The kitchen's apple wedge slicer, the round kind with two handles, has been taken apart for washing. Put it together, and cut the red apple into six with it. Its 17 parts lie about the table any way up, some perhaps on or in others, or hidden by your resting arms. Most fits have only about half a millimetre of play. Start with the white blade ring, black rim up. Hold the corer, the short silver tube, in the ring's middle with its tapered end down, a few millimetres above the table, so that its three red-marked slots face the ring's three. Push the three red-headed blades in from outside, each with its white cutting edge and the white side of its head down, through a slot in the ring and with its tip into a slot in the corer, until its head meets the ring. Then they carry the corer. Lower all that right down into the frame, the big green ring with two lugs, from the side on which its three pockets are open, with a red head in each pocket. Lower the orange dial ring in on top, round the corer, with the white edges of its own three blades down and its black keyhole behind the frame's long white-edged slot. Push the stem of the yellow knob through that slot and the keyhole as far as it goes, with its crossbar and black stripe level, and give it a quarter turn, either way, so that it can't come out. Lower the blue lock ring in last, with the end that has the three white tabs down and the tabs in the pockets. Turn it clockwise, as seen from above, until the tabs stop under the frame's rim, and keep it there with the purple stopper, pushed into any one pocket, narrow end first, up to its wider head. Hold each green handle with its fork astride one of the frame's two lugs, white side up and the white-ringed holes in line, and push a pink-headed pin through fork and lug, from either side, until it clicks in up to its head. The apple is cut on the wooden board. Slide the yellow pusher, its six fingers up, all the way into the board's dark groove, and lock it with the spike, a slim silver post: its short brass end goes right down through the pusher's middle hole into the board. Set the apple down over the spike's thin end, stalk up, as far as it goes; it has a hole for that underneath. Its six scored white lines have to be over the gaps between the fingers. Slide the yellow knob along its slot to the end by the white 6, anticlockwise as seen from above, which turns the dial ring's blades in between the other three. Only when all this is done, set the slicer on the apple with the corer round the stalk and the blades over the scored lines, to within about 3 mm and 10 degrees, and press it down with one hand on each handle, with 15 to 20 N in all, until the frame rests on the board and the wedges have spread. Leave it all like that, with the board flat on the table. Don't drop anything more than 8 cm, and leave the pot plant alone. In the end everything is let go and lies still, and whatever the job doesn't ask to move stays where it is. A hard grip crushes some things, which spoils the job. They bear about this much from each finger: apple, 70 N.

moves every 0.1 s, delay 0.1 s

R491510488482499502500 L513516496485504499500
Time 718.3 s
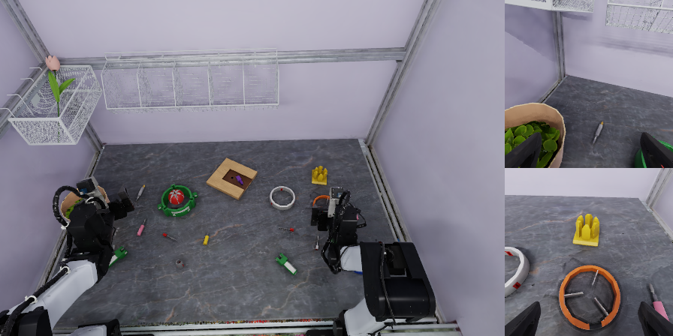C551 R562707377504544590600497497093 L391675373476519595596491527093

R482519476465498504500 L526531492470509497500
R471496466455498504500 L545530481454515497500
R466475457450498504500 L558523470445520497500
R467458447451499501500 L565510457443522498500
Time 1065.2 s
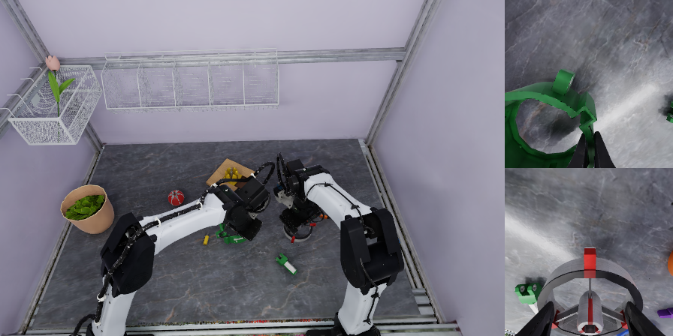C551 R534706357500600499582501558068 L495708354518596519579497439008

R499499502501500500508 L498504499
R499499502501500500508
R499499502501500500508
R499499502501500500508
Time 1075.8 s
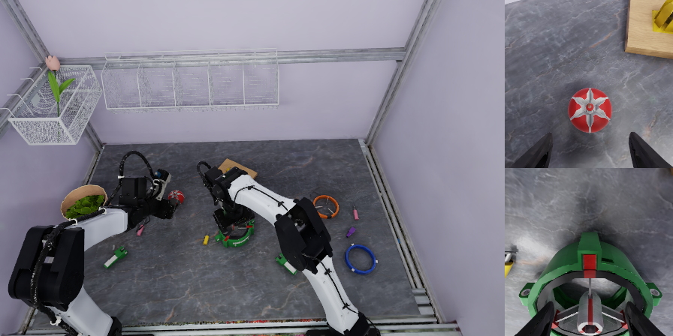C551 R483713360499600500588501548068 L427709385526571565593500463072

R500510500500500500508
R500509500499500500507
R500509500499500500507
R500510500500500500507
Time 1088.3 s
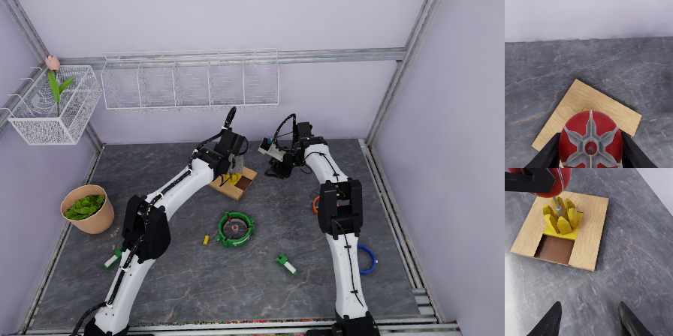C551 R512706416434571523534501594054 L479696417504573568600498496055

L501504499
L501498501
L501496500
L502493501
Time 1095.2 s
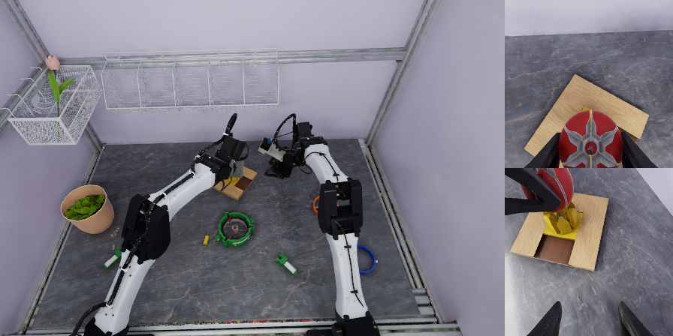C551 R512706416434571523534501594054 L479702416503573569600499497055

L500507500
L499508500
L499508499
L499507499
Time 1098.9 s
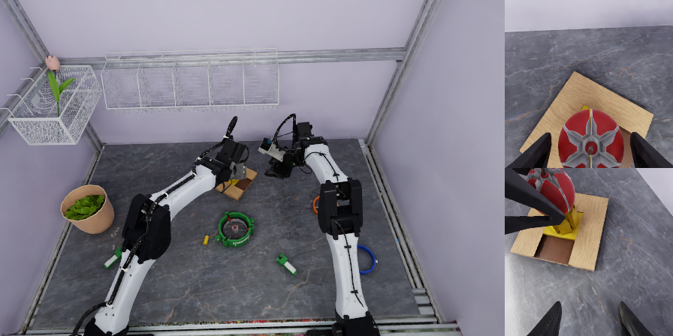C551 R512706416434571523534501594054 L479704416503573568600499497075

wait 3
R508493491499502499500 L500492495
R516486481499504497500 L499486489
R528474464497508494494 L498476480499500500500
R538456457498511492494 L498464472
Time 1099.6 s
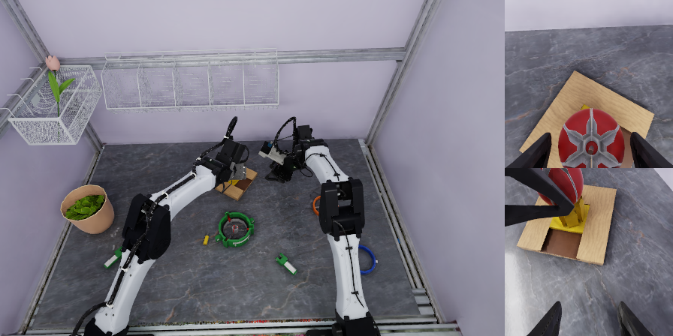C551 R514708411435574519534505594052 L479705416502574568600500497075

R550449453499514490490 L500444467502499496500
R558455449496516488493 L501433463504499493500
R554475455493515488493 L506436476508502480493
R547491463491513489500 L511445490510506468493
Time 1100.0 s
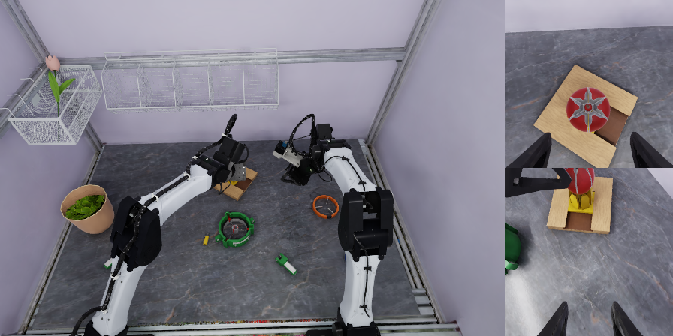C551 R528692396445579527546502589041 L479693408506573568600496495073

R540501468490512490494 L517454503512510459490
R538503468490511491495 L522454512514512453494
R553503469491515488489 L511446505517519447486
R568504472492518485492 L501435493521525442486
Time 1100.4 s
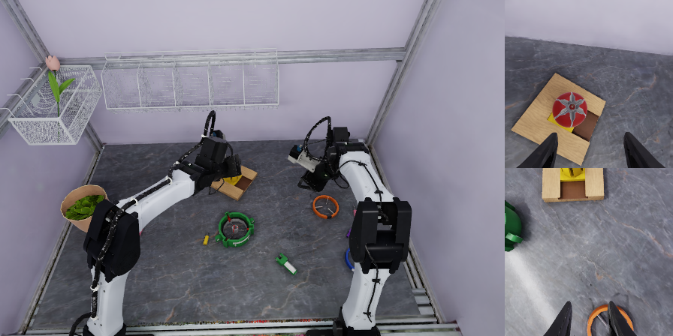C551 R540691388455585527557504582032 L481686407533561572593465487060

R576518480491521484494 L486423472527535443486
R576532487489521484500 L479411458534542445486
R562545499488518487500 L473419437537548457486
R550553511489515489500 L468432419539553468486
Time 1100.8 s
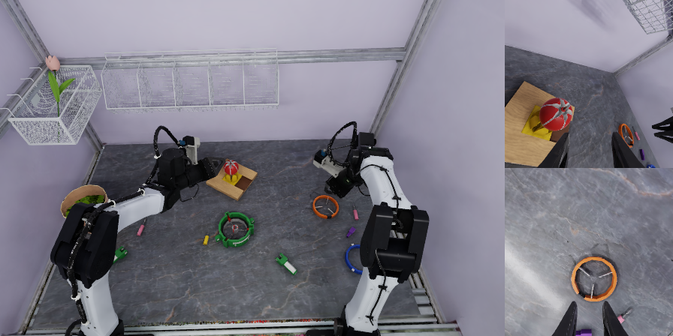C551 R562694383473592528573500569025 L471680403571524567559429462038

R534551513490510493500 L467451413536549482491
R524538514494507495500 L467466415532544493500
R515516511498504497500 L476483434523531500500
R510504509501503497500 L482496453513520502500
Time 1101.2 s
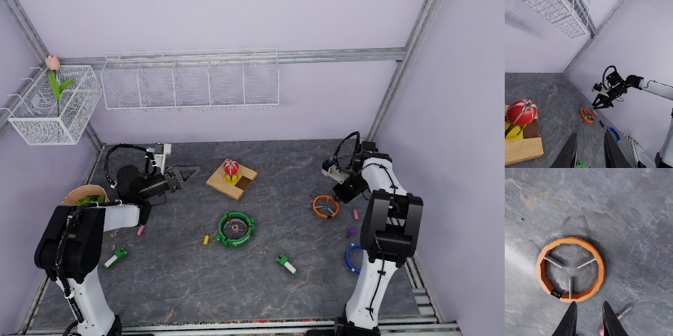C551 R572709386481596519579504562025 L457669386592491537523436427027

R507502505501502498500 L491501470506512502500
R506504502 L497502480502508502500
R505504501 L499503487500505501500
R505504500 L500503490499503501500
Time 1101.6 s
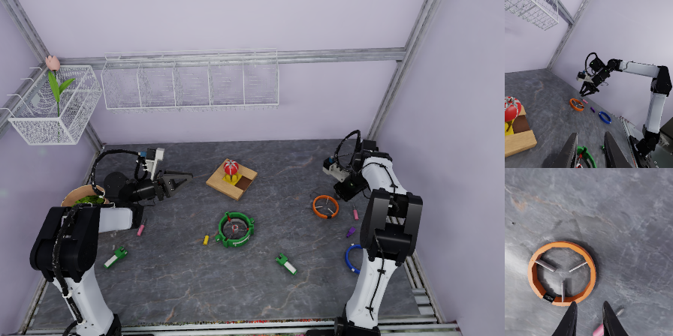C551 R573709387482596521579502561025 L454667378596489524514444419027

R505504500 L499503492
R504504500 L499504493
R502503500 L499502495
L499499497
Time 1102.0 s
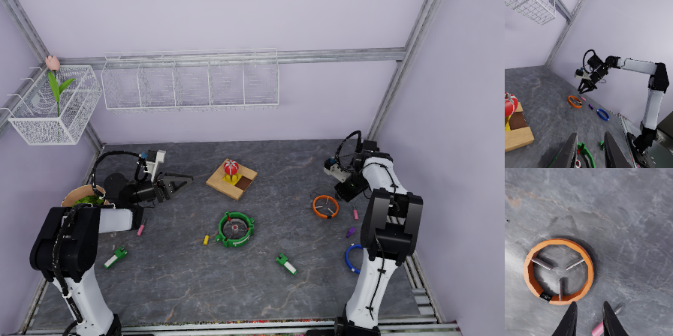C551 R574710387483597520580502560025 L454669377597490522513443419027

L499497498
L500497498
L500496499
L500496499
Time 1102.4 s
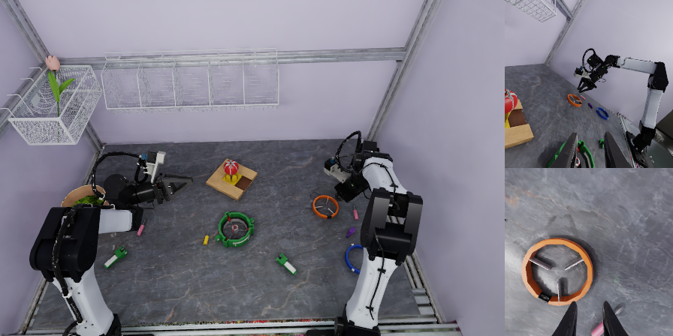C551 R574710387483597520580502560025 L454669376597491522513442419027

L500495499
L500497500
hold
hold
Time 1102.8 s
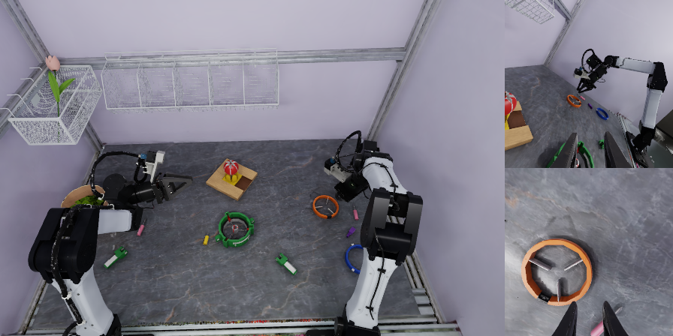C551 R574710387483597520580501560025 L454668376597490522513443419027

hold
R497510506501500500500
R495519513502500499500
R494525512
R492527508
R491523501499499500500
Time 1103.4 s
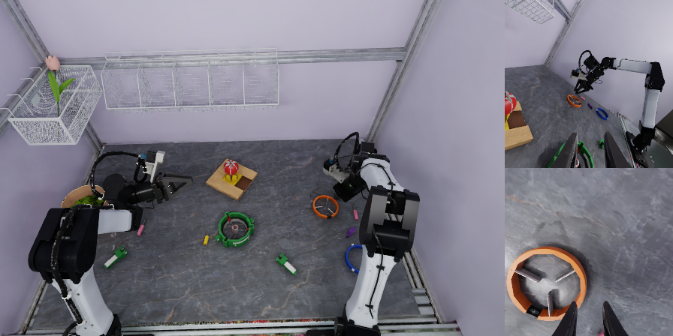C551 R574715390484596522581500559025 L454668376597490522513443419027

R492522497497499501500
R494517495497499501500
R495513494
R495508494
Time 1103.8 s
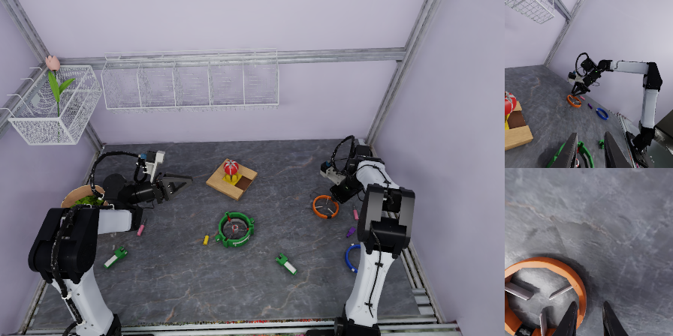C551 R573719392484596521580500559025 L454668376597490522513443419027

R495507494
R495507494
R495506494
R496504496
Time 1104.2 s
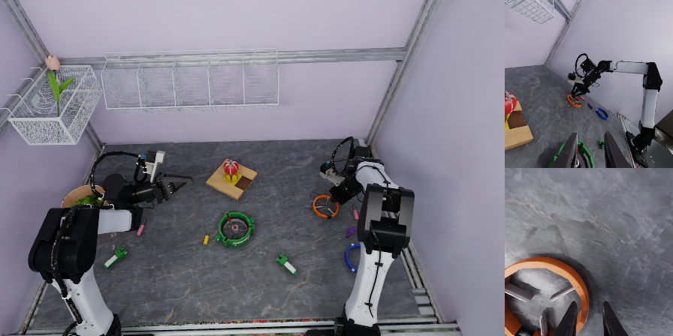C551 R573720391484597520580501560025 L454668376597490522513443419027

R498502498
hold
hold
hold
R500500500500500500475
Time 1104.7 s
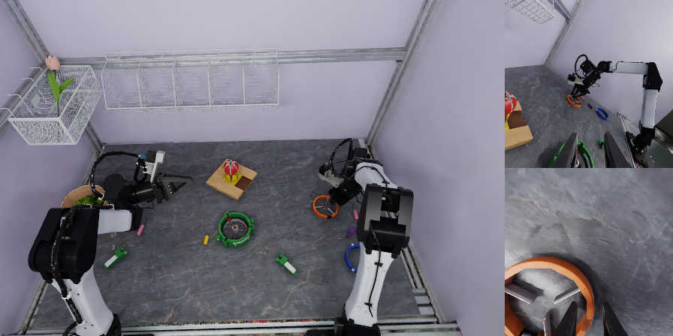C551 R572721390483597519580502560025 L454668376597490522513443419027

R500500500500500500475
R500500500500500500491
R500500500500500500494
R500500500500500500494
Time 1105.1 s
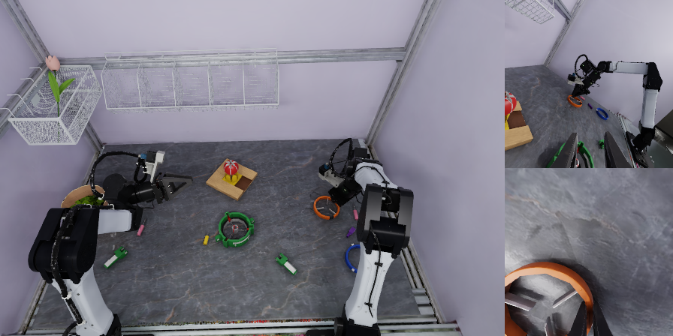C551 R572721390483597519580502560007 L454668376597490522513443419027

R500500500500500500494
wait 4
R498487501501501500494
R497474501501502501494
R473464523513517512494
R451455545525531522494
R429451547529535532494
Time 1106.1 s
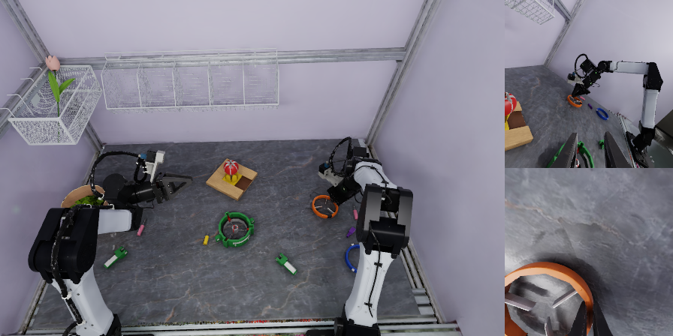C551 R569720391481596522585504553007 L454668376597490522513443419027

R419448545530533538494
R420446538525528543494
R422444532522524545494
R422440525518519548494
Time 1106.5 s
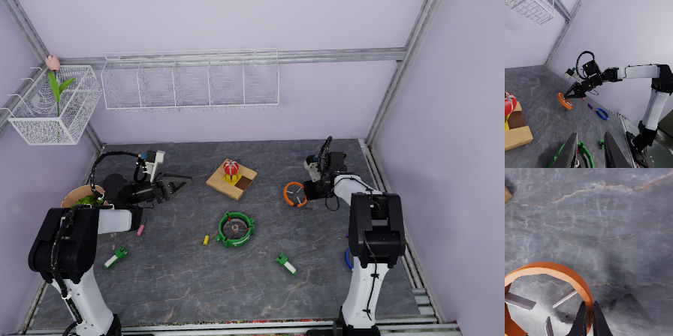C551 R543715397464581546592525528007 L454668376597490522513443419027

R421436518516515549494
R421433511512509551494
R422430506509505551494
R423428498505501551494
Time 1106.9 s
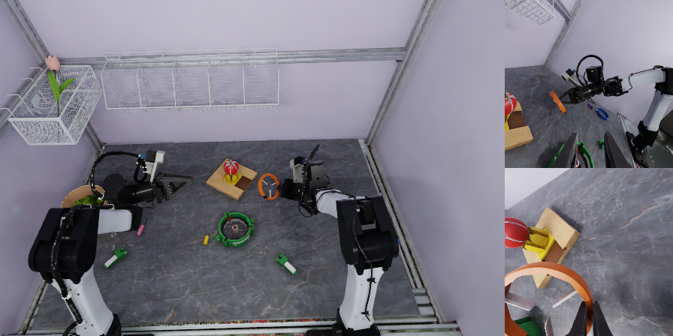C551 R518709398441558556577562516007 L454668376597490522513443419027

R424429491502497551494
R427434482497492549494
R430439476494488547494
R434447469489483544494
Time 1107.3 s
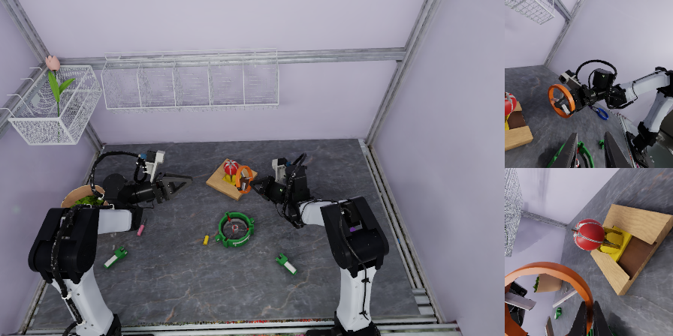C551 R494696393420529552541590513007 L454668376597490522513443419027

R437451463486479541494
R444455461486478536494
R449457461487477531494
R461461472492483523494
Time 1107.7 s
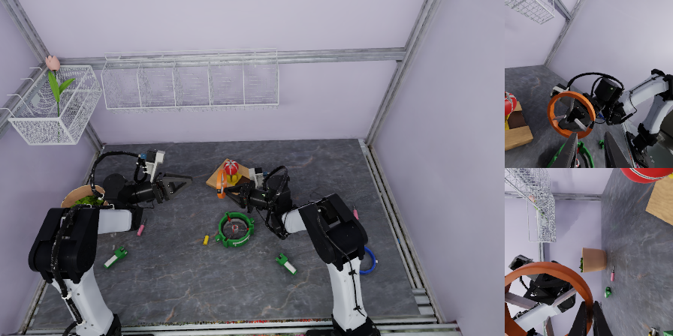C551 R473690381405506532505600495007 L454668376597490522513443419027

R471465482498487517494
R486469492503494512494
R495474499505498508494
R499478502506500506494
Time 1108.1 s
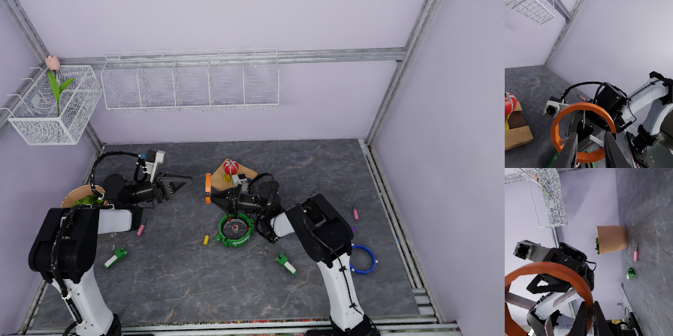C551 R464687374402496519493599485007 L454668376597490522513443419027

R500480503507500505494
R500481503507501505494
R500481504508501504494
R500484504507501504494
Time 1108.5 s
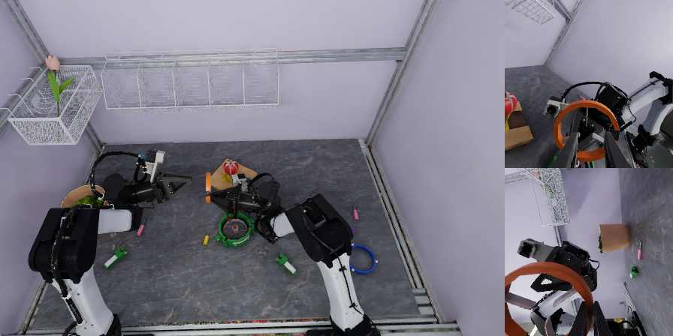C551 R464685373402494518491598485007 L454668376597490522513443419027

R500488504505501503494
R501493502503501501494
R501499502
hold
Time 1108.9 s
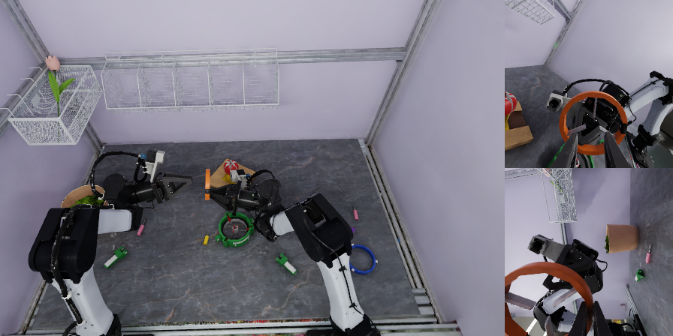C551 R463681374402490517488599490007 L454668376597490522513443419027

hold
L507498500505500500500
L514496500510500500500
L518496501510501501495
L521496500509501501495
L519497500506501501500
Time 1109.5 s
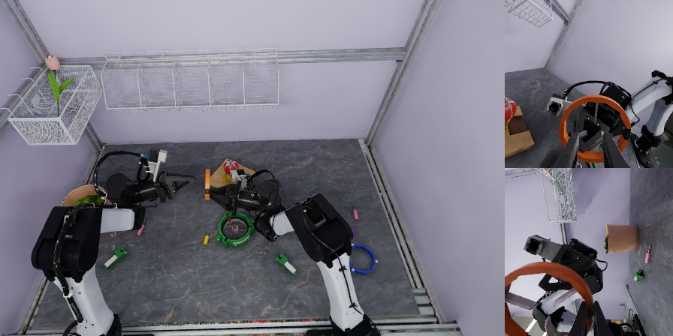C551 R463682374402490517488599490007 L457668377597489522513447416023

L517500501
L515500502
L515500502
R500498500 L515499501
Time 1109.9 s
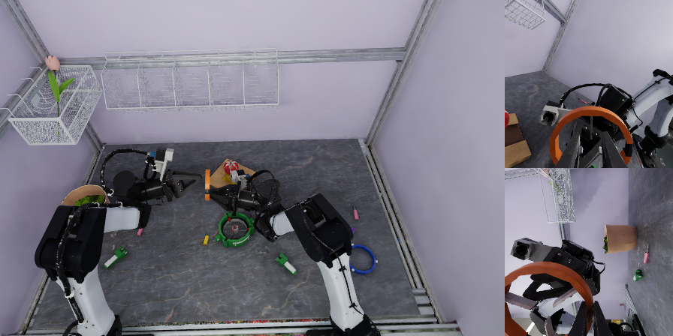C551 R463682374402491518489599490007 L461667378597489521513450414022

R500498500 L516499500501501500500
R500498500 L512499499
R500498500 L508500499
R500498500 L505501499
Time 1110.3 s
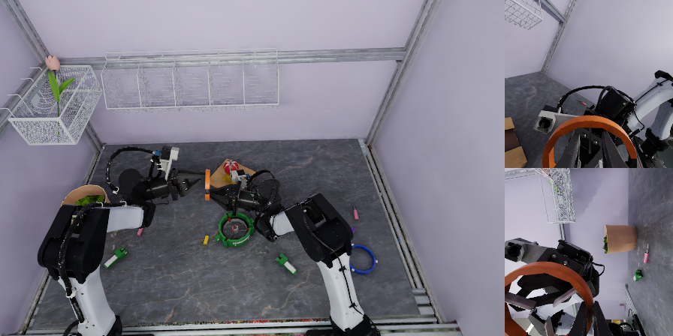C551 R463682374402491518489599490007 L465666378597488521512450414022

L505501498
L505501498
L505501497
L504500498
L503500498
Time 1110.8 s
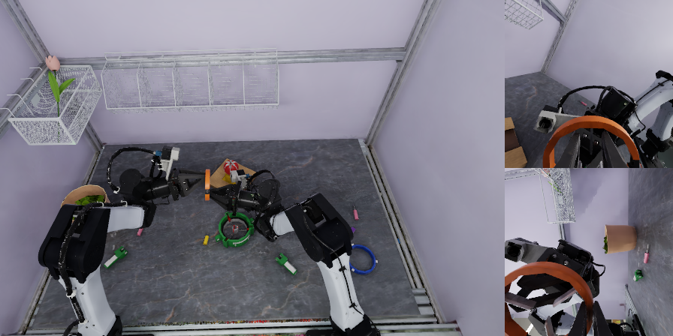C551 R463682374402491518489599490007 L465667378597488521512450414022

hold
hold
hold
L500499500500500500478
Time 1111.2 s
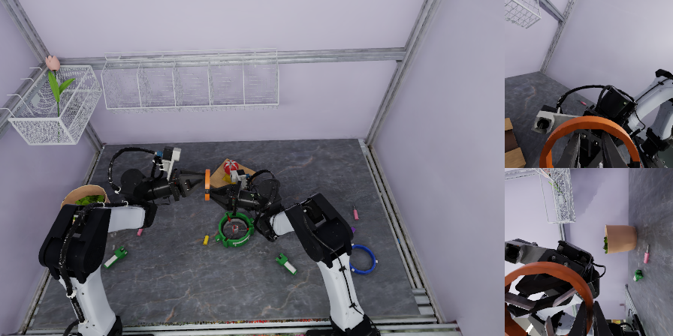C551 R463682374402491518489599490007 L466667378597488520512450414022

L500499500500500500478
L500499500500500500494
hold
hold
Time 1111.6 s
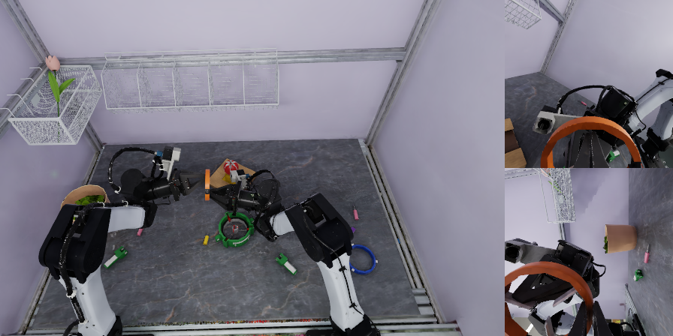C551 R463682374402491517489599490007 L466667378597488520512451414001

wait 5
R500499500500500501516
R500499500500500501516
R500499500500500501513
hold
hold
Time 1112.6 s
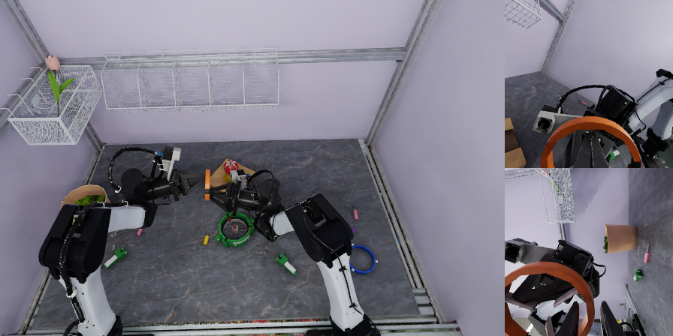C551 R463682374402491517489599490021 L466667378597489520512450414001

hold
hold
hold
hold
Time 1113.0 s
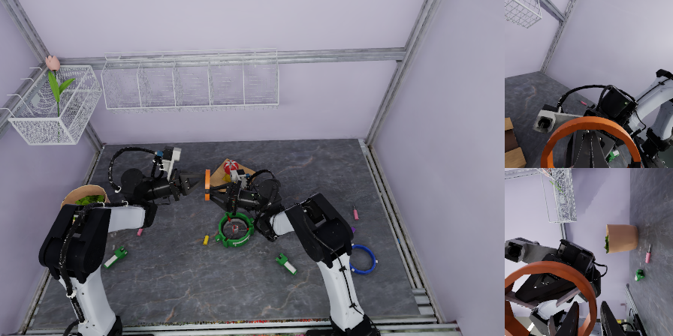C551 R463681374402490517488599490021 L466667378597489520512450414001

R500502500
R500502500
R500503500
R500503500
R500503500
R500503500
R500503500
R500503500
R500503500
R500503500
R500503500
R500502500
R500503500
R500502500
R500502500
R500502500
R500502500
R500502500
R500502500
R500502500
R500502500
R500502500
R510502496501499500500
R520501493
R528504492
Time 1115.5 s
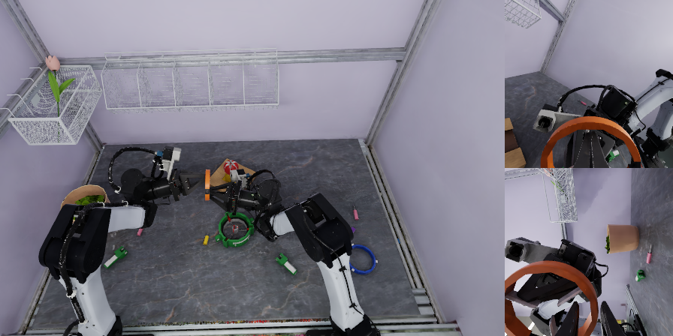C551 R464682374402489518488599490021 L466667378597489520512450414001

R533502494500500500500
R536503498503510491500 L508515512491492504500
R539508500505520481500 L517530525482484508500
R549520491507526461505 L527552526473477521500
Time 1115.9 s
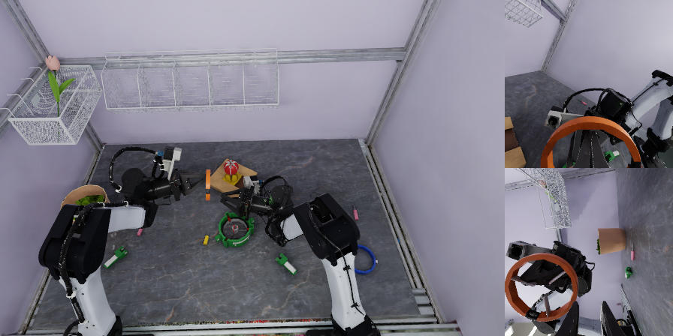C551 R475688373403496524493599486021 L467668379597490523514448416001

R559535487507530445505 L531571524468473532500
R569543475506525435505 L526576509470477544500
R574550464503518430500 L519578496473482553500
R577550451500508427500 L508572482478489558500
